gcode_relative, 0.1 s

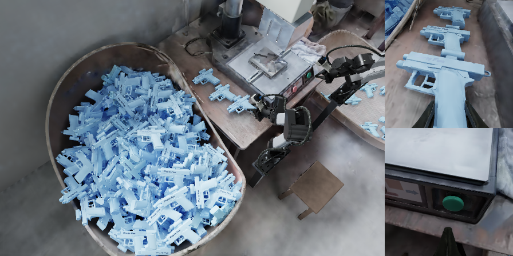R 164 -225 78, 63 17 -75, 26 -97 0, 0. L 268 211 57, 86 11 -50, 14 -99 3, 39. Camera -111 961 1319, 35 -30 -89, -65 -76 0

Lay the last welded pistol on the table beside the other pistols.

T2 G91 G1 X-0.2 Y0.4 Z-2.8 A0.0 B0.0 C0.0 S0.0
